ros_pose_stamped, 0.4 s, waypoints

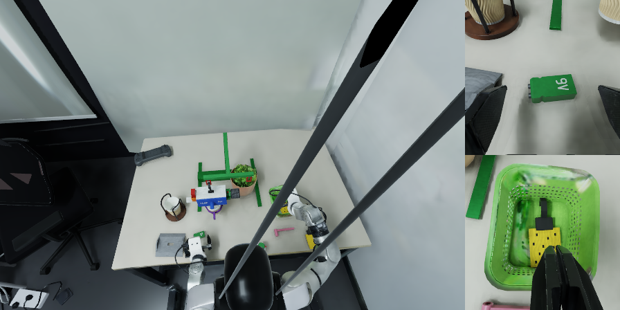R 364 -236 109, 62 -1 -78, 18 -97 16, 0. L 251 186 44, 88 10 -47, 13 -99 4, 82. Camera -59 41 1023, 62 -3 -78, -6 -100 -1
right_pose: {position: {x: 0.3638, y: -0.2365, z: 0.1087}, orientation: {x: 0.938, y: 0.110, z: 0.327, w: 0.046}}
right_gripper: {position: 0.0000}
left_pose: {position: {x: 0.2510, y: 0.1861, z: 0.0436}, orientation: {x: -0.855, y: -0.064, z: -0.514, w: 0.017}}
left_gripper: {position: 0.0822}

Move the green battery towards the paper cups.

right_pose: {position: {x: 0.3640, y: -0.2365, z: 0.1091}, orientation: {x: 0.938, y: 0.110, z: 0.327, w: 0.046}}
left_pose: {position: {x: 0.2389, y: 0.1785, z: 0.0296}, orientation: {x: -0.858, y: -0.101, z: -0.499, w: 0.063}}
